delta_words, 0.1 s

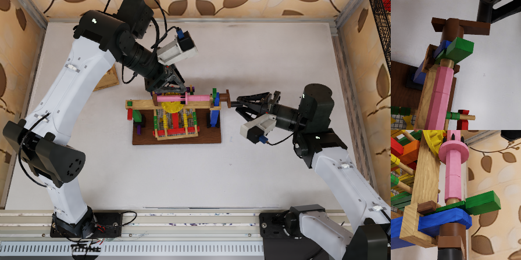R 119 643 294, -87 25 42, -1 -87 50, 29. L -38 592 324, 70 70 -13, 18 -36 -92, 27. Camera 856, 0 94 33, 100 0 0

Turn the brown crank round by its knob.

R left 3 down 4 away 2 tipaway 0 open 1 L right 0 tipaway 0 open 1
